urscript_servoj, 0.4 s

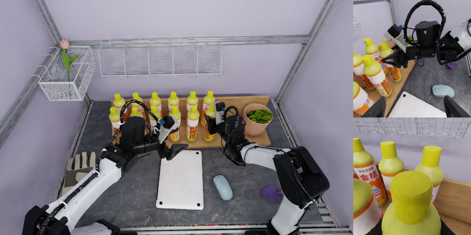R joints 23 102 53 39 0 0, 480 -105 189, 91 37 -19, 37 -93 0, 46. L joints -27 71 54 -5 37 14, 291 39 284, 38 -88 -29, -92 -40 1, 77. Camera -118 55 898, 64 -1 -77, -1 -100 0
servoj([0.4009, 1.7798, 0.9183, 0.6809, 0.0049, 0.0021]) # right
rq_move(130) # right
servoj([-0.4756, 1.2321, 0.9412, -0.0880, 0.6403, 0.2487]) # left
rq_move(44) # left

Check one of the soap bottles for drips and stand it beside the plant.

servoj([0.4011, 1.4368, 0.6906, 0.6472, -0.0062, 0.2684]) # right
rq_move(254) # right
rq_move(46) # left
